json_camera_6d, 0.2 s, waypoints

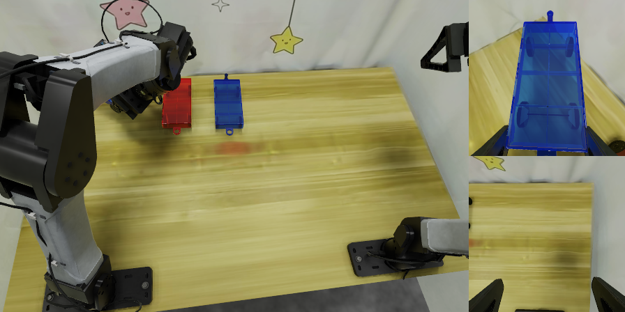R 372 -163 480, -14 0 99, 99 -8 14, 92. L -252 -144 659, -67 2 74, 46 -77 44, 71. Camera 631, 6 -45 -89
{"right": {"position": [0.372, -0.163, 0.480], "rotation": [-0.081, -0.997, -0.008, 0.987, -0.081, 0.139], "gripper": 0.092}, "left": {"position": [-0.252, -0.144, 0.659], "rotation": [-0.584, -0.635, -0.506, 0.459, -0.772, 0.439], "gripper": 0.071}}

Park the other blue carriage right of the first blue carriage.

{"right": {"position": [0.372, -0.163, 0.480], "rotation": [-0.080, -0.997, -0.007, 0.987, -0.081, 0.139], "gripper": 0.092}, "left": {"position": [-0.252, -0.146, 0.661], "rotation": [-0.580, -0.633, -0.513, 0.456, -0.774, 0.440], "gripper": 0.030}}
